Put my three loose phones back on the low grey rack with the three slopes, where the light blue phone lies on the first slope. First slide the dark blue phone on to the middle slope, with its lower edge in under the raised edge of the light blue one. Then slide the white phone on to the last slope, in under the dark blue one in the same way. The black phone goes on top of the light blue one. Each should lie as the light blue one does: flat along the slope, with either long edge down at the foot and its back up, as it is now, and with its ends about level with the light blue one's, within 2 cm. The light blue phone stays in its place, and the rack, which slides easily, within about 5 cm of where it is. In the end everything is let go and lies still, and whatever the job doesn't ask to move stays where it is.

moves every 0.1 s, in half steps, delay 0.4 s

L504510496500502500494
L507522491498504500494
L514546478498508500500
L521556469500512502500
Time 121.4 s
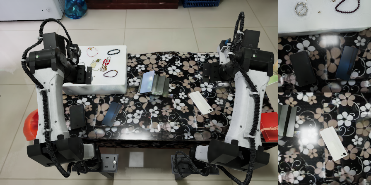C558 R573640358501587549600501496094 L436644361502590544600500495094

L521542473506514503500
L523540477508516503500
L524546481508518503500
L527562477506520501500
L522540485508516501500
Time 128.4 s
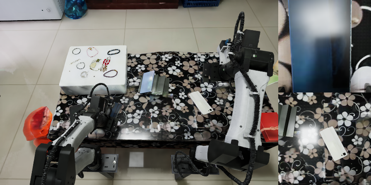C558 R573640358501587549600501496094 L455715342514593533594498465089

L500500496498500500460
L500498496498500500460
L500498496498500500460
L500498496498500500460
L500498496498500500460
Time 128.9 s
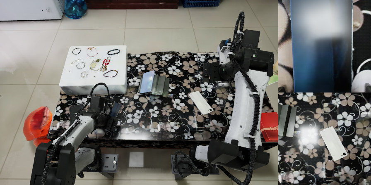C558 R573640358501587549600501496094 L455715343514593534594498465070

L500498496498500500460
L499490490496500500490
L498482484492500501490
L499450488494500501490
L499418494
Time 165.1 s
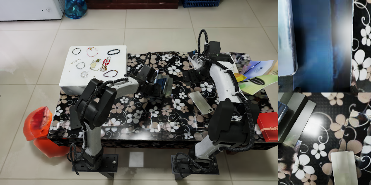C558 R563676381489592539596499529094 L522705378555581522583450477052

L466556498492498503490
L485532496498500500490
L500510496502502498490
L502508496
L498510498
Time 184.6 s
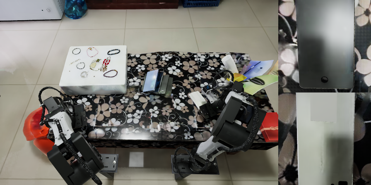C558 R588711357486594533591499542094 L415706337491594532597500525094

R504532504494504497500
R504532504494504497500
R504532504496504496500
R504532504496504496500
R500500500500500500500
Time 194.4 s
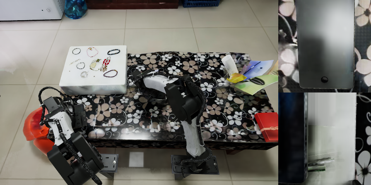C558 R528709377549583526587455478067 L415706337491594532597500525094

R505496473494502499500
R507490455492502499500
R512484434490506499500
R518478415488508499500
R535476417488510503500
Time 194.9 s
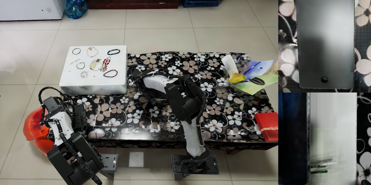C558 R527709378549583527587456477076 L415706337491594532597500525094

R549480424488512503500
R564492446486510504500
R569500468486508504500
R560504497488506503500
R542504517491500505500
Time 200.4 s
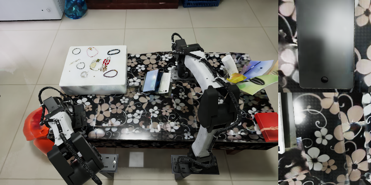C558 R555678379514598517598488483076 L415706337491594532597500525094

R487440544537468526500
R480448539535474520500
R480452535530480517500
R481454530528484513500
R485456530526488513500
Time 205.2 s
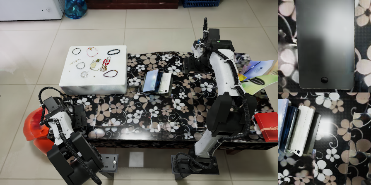C558 R560666386485592537599514507076 L415706337492594532597500526094

L505522509
L505524507
L503524508
L503522506
L501522506
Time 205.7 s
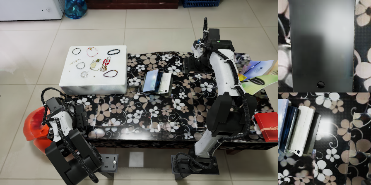C558 R560666386485592537599514507076 L416709338493595531596498526094

L499524506
L500524504
L500524502
L500524502
L500522502
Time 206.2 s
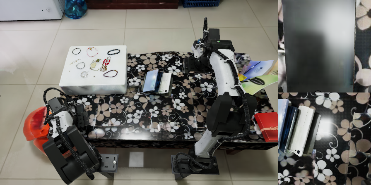C558 R560666386485592537599514507076 L416712340494595532596498527094

L502524502
L502524502
L502524500
L500500500500500500500
L500500500500500500500
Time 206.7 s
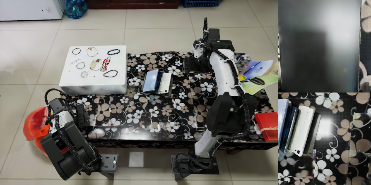C558 R560666386485592537599514507076 L416715340494595532596497527094

hold
hold
L504500500500500498460
L504498500500500498460
L504498498500500500460
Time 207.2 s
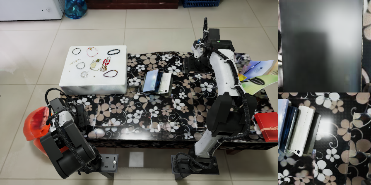C558 R560666386485592537599514507076 L415715342492594534596499527094

L502498498498500500460
L502498498498500500460
L502498498498500500460
L505490493496500498490
L509482487494500497490
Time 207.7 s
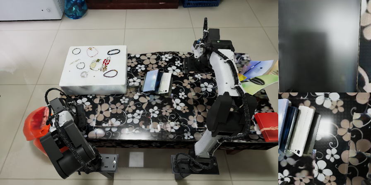C558 R560666386485592537599514507076 L415715342492594534596498526065

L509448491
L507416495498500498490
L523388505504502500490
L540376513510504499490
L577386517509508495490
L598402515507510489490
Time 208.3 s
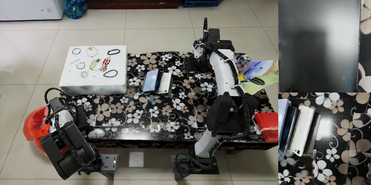C558 R560666386485592537599514507076 L416713340495595531596497526065

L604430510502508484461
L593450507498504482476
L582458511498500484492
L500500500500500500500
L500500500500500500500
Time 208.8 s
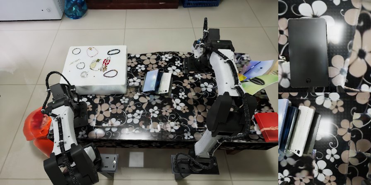C558 R560666386485592537599514507076 L429689347499591541599495516009

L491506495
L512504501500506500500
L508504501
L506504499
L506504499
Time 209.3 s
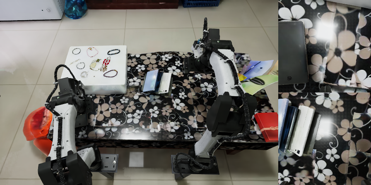C558 R560666386485592537599514507076 L435686348503591541598490515000

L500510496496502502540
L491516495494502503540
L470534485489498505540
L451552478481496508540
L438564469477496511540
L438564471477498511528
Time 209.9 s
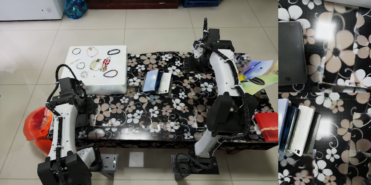C558 R560666386485592537599514507076 L435686349503591540599490514039

L441554477481500512512
L454540485487502512505
L462536488489504511500
L469534490491504509500
L471536489491502509500
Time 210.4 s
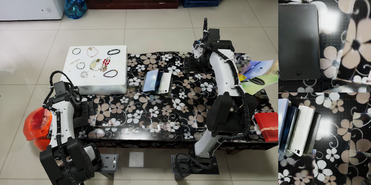C558 R560666386485592537599514507076 L426696344501596528598493521093

L475532489491502509500
L477528491493502507500
L481522490493502507500
L485524492495502507500
L489528491495502507500
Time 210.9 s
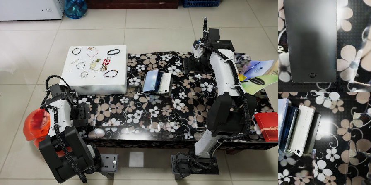C558 R560666386485592537599514507076 L421701342499597523598496520093

L491530491495502505500
L491526493495500505500
L489520493497500506500
L489514493497500506500
L491514491497500506500
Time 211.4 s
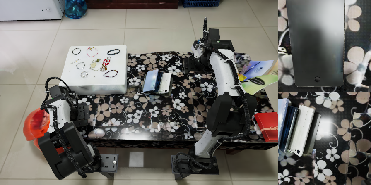C558 R560666386485592537599514507076 L420704342499598522598497520093

L493512491495500505500
L493512491495500505500
L493512491495500505500
L493512491495500505500
L493510491495500505500
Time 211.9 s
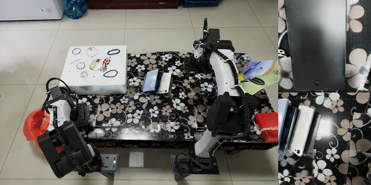C558 R560666386485592537599514507076 L419705343498597523598497520093

L493510491495500505500
L493510491495500505500
L493510491495500505500
L493510491495500505500
L495510491
L497508492
L498506496
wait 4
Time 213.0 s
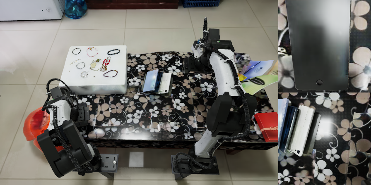C558 R560666386485592537599514507076 L419706342497598521598499520093

L500508498
L500514500498500498500
L500512500
L498512504
L497510508502498500500
L497514510
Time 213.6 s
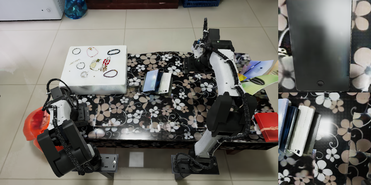C558 R560666386485592537599514507076 L419707342497598520598499520094

L497516510500496500500
L497514510
L497512512
L497512512502494500500
L499512512502494498500
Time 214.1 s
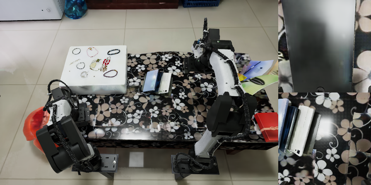C558 R560666386485592537599514507076 L418709342497598519598499520094

L501514510502494498500
L501514510502494498500
L501514508
L503514508
L503516508
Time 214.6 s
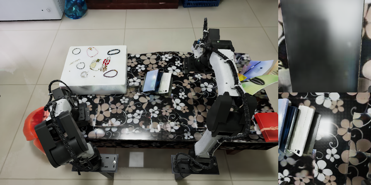C558 R560666386485592537599514507076 L417712344497598519598499521094

L503514508
L505516507
L505516507
L507518505
L508522503
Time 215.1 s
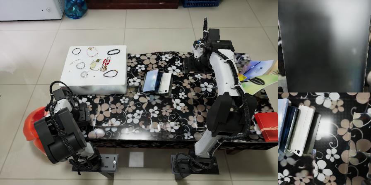C558 R560666386485592537599514507076 L417715345497598519598499522094

L500500500500500500500
hold
L500498500
L502496500
L504496500
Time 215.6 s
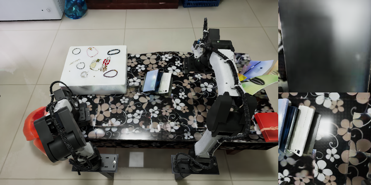C558 R560666386485592537599514507076 L416716345496598520598500522094

L504494500
L504492500
L504490498
L504488498
L504486498
L504486498
L502484498500500500460
L502484500500500500460
L502484500500500500460
L502484500502500500460
L500484502502500500460
L500484502502500500460
L500484500
L500484500
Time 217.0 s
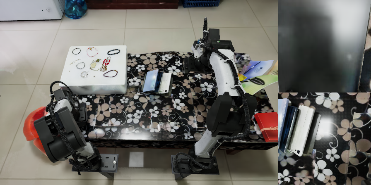C558 R560666386485592537599514507076 L416715345496598520598499522065

L504478496498500498490
L507470489496500496490
L507446489
L507424491
L520406500502502498490
L533398508506504497490
L561416507507506491490
L587436504504508485490
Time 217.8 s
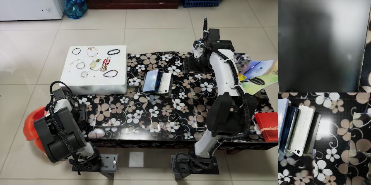C558 R560666386485592537599514507076 L417713343498599516598498522065

L574456499502504484490
L579460501502502482490
L585460504506502481490
L598456511508504481490
L604452510509504477490
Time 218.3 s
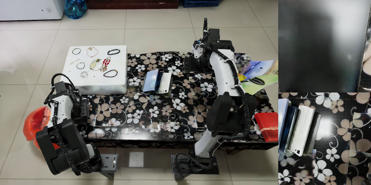C558 R560666386485592537599514507076 L425702344500599517599497515065

L604456508507502475490
L603456506505502475490
L604452514507502475490
L605450520511502475490
L606446528513500474490
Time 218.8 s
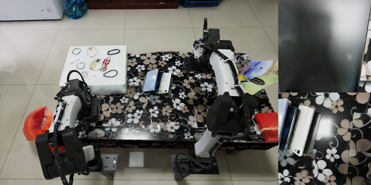C558 R560666386485592537599514507076 L440700344508598516599491508065

L579452523512498479490
L580450529512498479490
L585452534513498476490
L605450538513502474490
L583456537511500477490
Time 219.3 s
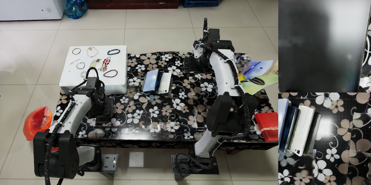C558 R560666386485592537599514507076 L457698345517597515598483501065

L585456540511500477490
L591454542511500477490
L610452545511506475490
L617448551511506473490
L617448553511504471490
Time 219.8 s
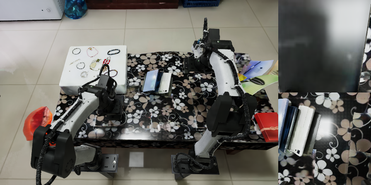C558 R560666386485592537599514507076 L468696346522596515597478499065

L617448553511504471490
L614448559510506469490
L610446566510506469490
L605446570510506469490
L600446577511508471490
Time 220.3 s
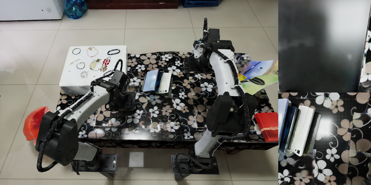C558 R560666386485592537599514507076 L485694352529595514596471494065

L594446584509510471490
L588448582509510473490
L577452586507510473490
L565454589503512475490
L555456576503512477490
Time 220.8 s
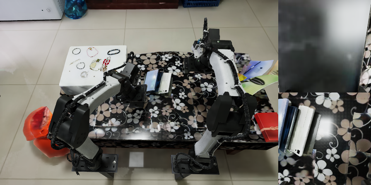C558 R560666386485592537599514507076 L497692362536592514593465491065

L543458575502512480490
L538460568500512482490
L538462568500512482490
L536476566500512482490
L533486557500512484490
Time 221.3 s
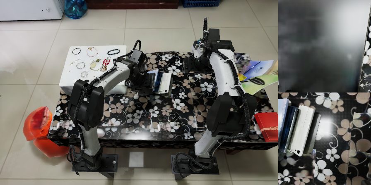C558 R560666386485592537599514507076 L508690379544589514590458488065

L529488541498510484490
L526494531502510484490
L525494521504508483490
L525492523506508483490
L528492529508506483490
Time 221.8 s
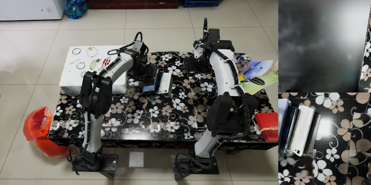C558 R560666386485592537599514507076 L511691394547587513588455485065

L528488529510506483490
L525486527510506483490
L525482523510506483490
L525486521510506483490
L520490512505506487490
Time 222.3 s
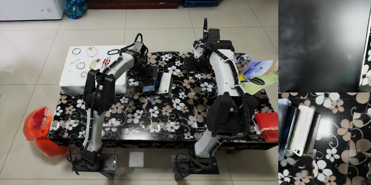C558 R560666386485592537599514507076 L511697397548587510588454485065

L515494504501506490490
L514494500499504490490
L514490502501504490490
L514486502501504490490
L514488502501504490490
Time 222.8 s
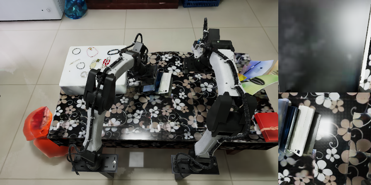C558 R560666386485592537599514507076 L512698399549587512587454483065

L514488502501504490490
L514488502501504490490
L514488502501504490490
L514488502501504490490
L514488502501504490490
L512488503501504492490
L511490505501502494490
L509490505
L507490505
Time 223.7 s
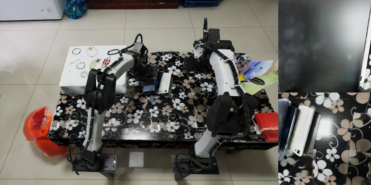C558 R560666386485592537599514507076 L512698398550586511586453483065

L507490507
L507490505
L507490507
L507490507
L507490507
L507490507
L507490505
L507488507
L505488507
L505490507
L505490507
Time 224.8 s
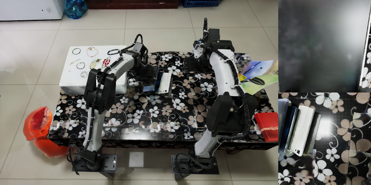C558 R560666386485592537599514507076 L513698398551585510585451483065

L505490507
L505490507
L503494508504498496490
L501500506504494496490
L498508504504490496490
L496520498502488496490
L491522495500486496490
L492514501504486496490
L493506507505488495490
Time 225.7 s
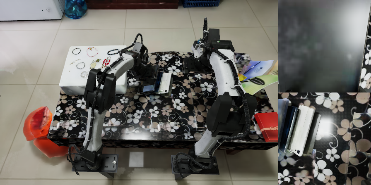C558 R560666386485592537599514507076 L513698399552584511585450482065

L493502509507488495490
L493496509507490495490
L493496505506492497490
L491492505506496497490
L491494505506498497490
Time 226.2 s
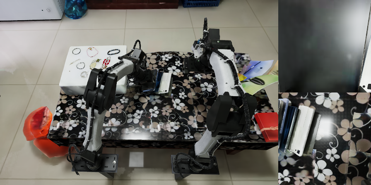C558 R560666386485592537599514507076 L512706398552584512585449488065

L492494501
L493494493502500500490
L498494484498502502490
L500492484
L498492486
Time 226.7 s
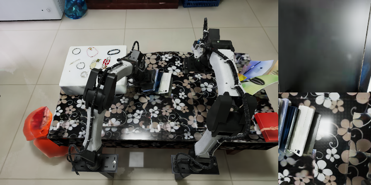C558 R560666386485592537599514507076 L510708399553583515585448489065

L498492486
L500492486
L500492486
L498492486
L500492486
L500492486
L498492486
L498492486
L498492486
L500492486
L498492486
L498492486
L498492486
L500492486
L500492486
L498492486
L497492488
L497492488
L497492488
L497492488
L497492488
L497492488
L497490492
L500486496
L500486498
L500486498
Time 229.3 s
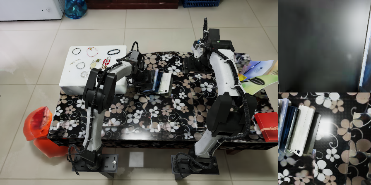C558 R560666386485592537599514507076 L510709398552584513585449490065

L500486498502500500515
L500486498502500500515
L500486498502500500513
L494496499
L494500499
L494500499
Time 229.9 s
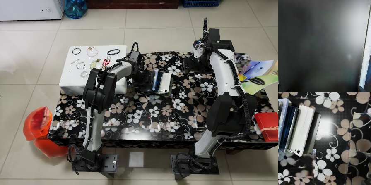C558 R560666386485592537599514507076 L510709398553584513585448489072

L494500499
L494500499
L487488495
L481476492496498504500
L479452494498498502500
L480432500500500500500
L476406505
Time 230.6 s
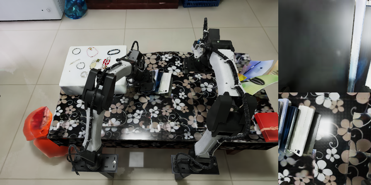C558 R560666386485592537599514507076 L510707398554583514584447488078

L478384505
L479386496
L482398488
L484432486
L488458487492502499500
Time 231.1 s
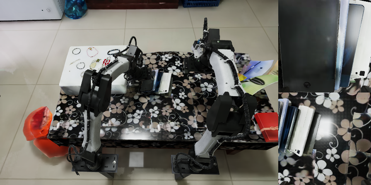C558 R560666386485592537599514507076 L507694397553584514585448488078

L493488493492500499500
L498504498494500499500
L502512502
L502516504496500498500
L502518504
